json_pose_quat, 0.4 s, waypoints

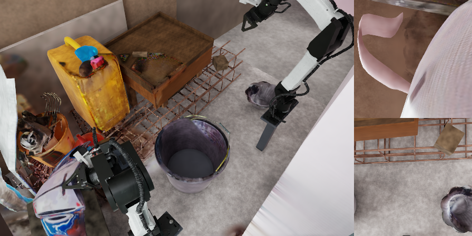R 279 -443 632, 46 1 -89, 2 -100 0, 94. L 308 487 423, 44 87 -21, 3 -25 -97, 21. Camera -176 461 1188, 44 -44 -78, -71 -71 0
{"right": {"position": [0.279, -0.443, 0.632], "rotation": [0.003, -0.972, -0.007, -0.235], "gripper": 0.094}, "left": {"position": [0.308, 0.487, 0.423], "rotation": [0.599, -0.768, 0.127, -0.189], "gripper": 0.021}}

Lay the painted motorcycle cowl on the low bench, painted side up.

{"left": {"position": [0.269, 0.549, 0.375], "rotation": [0.634, -0.764, 0.035, -0.117], "gripper": 0.000}}
